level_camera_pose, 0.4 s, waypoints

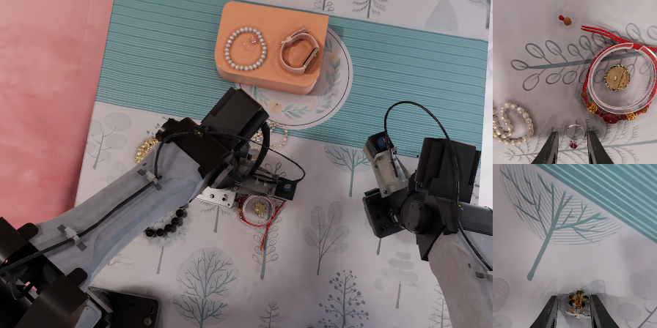R 225 737 49, -7 98 20, 94 0 35, 33. L -21 737 83, 20 98 -4, -28 1 -96, 29. Camera 751, 0 99 15, 100 0 0
R556684262493598520594500535033 L495684271520598496472501404029

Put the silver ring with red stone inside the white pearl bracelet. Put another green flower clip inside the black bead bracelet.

R557685262494598519594499535013 L495684271519598496472502404009
